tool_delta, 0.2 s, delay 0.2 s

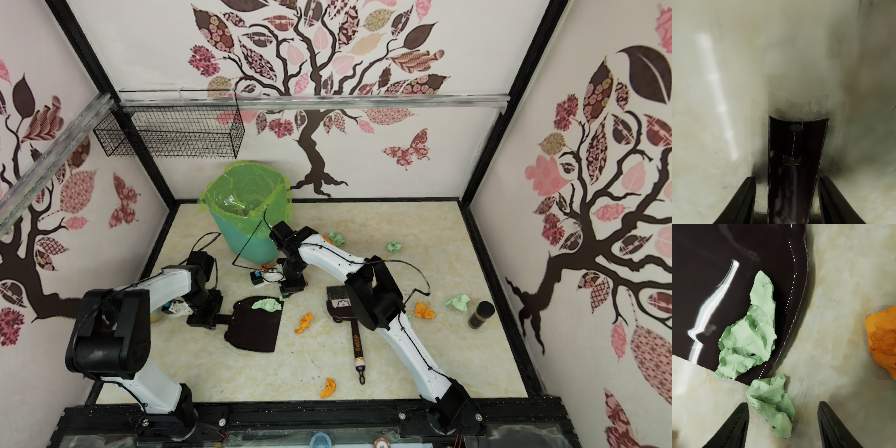R -162 863 472, -37 92 -9, -34 -4 94, 51. L -361 885 382, -1 100 1, 4 -1 100, 45. Camera 901, 0 76 65, 100 0 0

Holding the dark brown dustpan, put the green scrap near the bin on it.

R491492523505499501460 L498503502499499500455
